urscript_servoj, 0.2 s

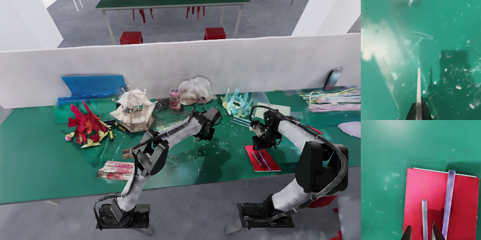R joints -7 95 65 -56 -4 -20, 303 -332 68, 10 7 -99, 23 -97 -4, 19. L joints -47 131 114 -53 -8 -24, 375 -62 78, 35 -16 -92, -38 -93 2, 4. Camera -117 60 825, 63 1 -78, 0 -100 -1
servoj([-0.1182, 1.6512, 1.1361, -0.9796, -0.0744, -0.3405]) # right
rq_move(204) # right
servoj([-0.8282, 2.2810, 1.9956, -0.9309, -0.1341, -0.4160]) # left
rq_move(245) # left

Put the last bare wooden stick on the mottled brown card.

servoj([-0.1180, 1.6186, 1.1747, -0.9963, -0.0519, -0.3369]) # right
rq_move(203) # right
servoj([-0.8316, 2.2778, 1.9920, -0.9385, -0.1352, -0.4164]) # left
rq_move(255) # left
